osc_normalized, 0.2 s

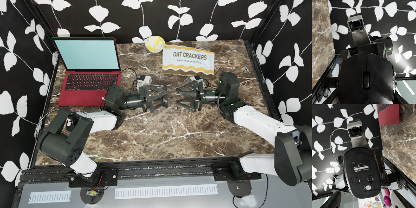R 262 -60 213, 12 99 -11, -25 -8 -97, 66. L 263 0 210, 7 -99 7, 3 7 100, 61. Camera -97 47 858, 46 -2 -89, -4 -100 0

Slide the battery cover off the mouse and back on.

[0.003, 0.003, -0.003, 0.005, 0.003, 0.001, -0.38, 0.002, 0.000, -0.008, 0.004, 0.008, 0.008, -0.06]
